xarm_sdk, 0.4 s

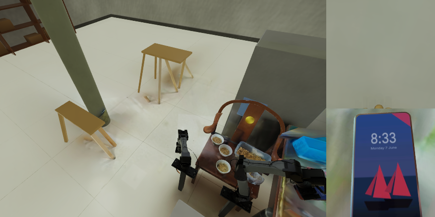R 92 -458 370, 39 -58 -72, -86 -51 -6, 91. L 348 412 -402, 16 2 -99, 32 -95 3, 56. Camera -623 10 1265, 61 41 -67, 55 -83 0
right.set_servo_cartesian([92.3, -457.7, 370.4, -175.1, -43.9, -62.8])
right.set_gripper_position(839)
left.set_servo_cartesian([347.9, 412.3, -401.6, 178.4, -9.0, 18.8])
left.set_gripper_position(513)

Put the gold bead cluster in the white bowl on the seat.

right.set_servo_cartesian([91.2, -451.9, 379.1, -175.7, -45.5, -61.2])
right.set_gripper_position(847)
left.set_servo_cartesian([352.5, 414.7, -404.9, 178.0, -9.9, 19.7])
left.set_gripper_position(511)
